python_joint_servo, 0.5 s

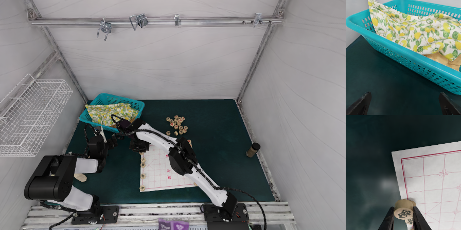R joints 54 148 141 -79 1 59, 300 117 52, 5 5 -100, -8 -100 -5, 25. L joints -1 89 21 43 -13 -7, 376 330 79, 88 21 -42, 24 -97 1, 93. Camera -127 -52 872, 64 -1 -77, -2 -100 0
right.servo_j([0.945, 2.580, 2.460, -1.376, 0.016, 1.028])
right.gripper.move(0.025)
left.servo_j([-0.022, 1.546, 0.359, 0.744, -0.232, -0.116])
left.gripper.move(0.093)

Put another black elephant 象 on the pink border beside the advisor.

right.servo_j([0.943, 2.649, 2.488, -1.394, 0.014, 1.026])
right.gripper.move(0.020)
